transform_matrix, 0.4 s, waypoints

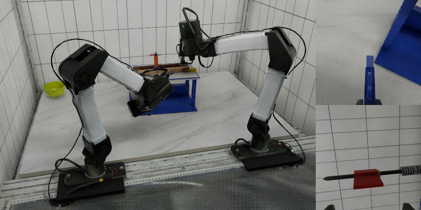R 377 -124 336, 96 -24 -11, -10 5 -99, 64. L 253 124 108, 82 18 -55, 32 -93 18, 9. Camera -759 259 685, 85 -19 -49, -22 -98 0
right matrix: -0.249 -0.099 0.964 0.377 -0.968 0.049 -0.245 -0.124 -0.023 -0.994 -0.108 0.336; gripper: 0.064
left matrix: 0.475 0.325 0.818 0.253 0.322 -0.929 0.181 0.124 0.819 0.178 -0.546 0.108; gripper: 0.009

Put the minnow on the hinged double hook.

right matrix: -0.249 -0.101 0.963 0.377 -0.968 0.048 -0.245 -0.124 -0.021 -0.994 -0.109 0.336
left matrix: 0.477 0.086 0.875 0.261 0.370 -0.922 -0.111 0.013 0.797 0.377 -0.471 0.145; gripper: 0.000
